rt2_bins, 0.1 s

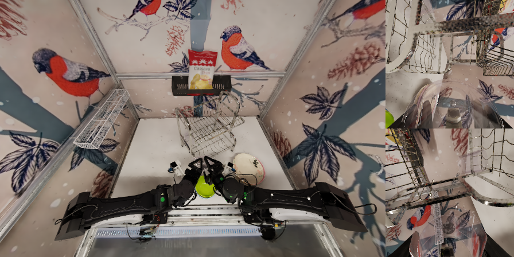R 200 0 224, 85 52 -11, -20 11 -97, 72. L 187 36 230, 85 -48 -22, 16 -17 97, 79. Camera -48 62 797, 64 0 -77, -1 -100 -1

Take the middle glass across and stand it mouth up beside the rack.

0 128 128 128 128 128 128 167 128 128 128 128 128 129 149
